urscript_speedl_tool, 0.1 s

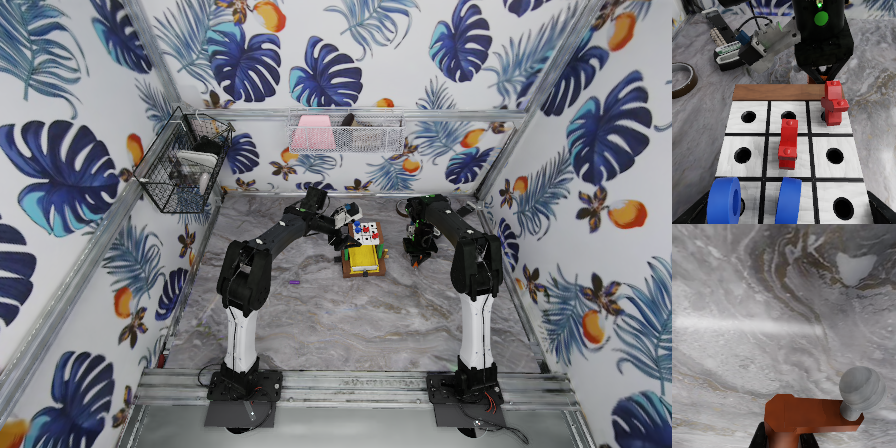R 278 839 509, -1 97 -23, 100 2 4, 17. L 67 735 554, 86 50 7, 8 0 -100, 79. Camera 907, 0 78 63, 100 0 0

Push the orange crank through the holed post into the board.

speedl(in_tool([0.017, 0.004, -0.041, 0.19, 0.00, 0.66]), a=5) # right
rq_move(248) # right
speedl(in_tool([0.000, 0.000, 0.000, 0.00, 0.00, 0.00]), a=5) # left
rq_move(77) # left
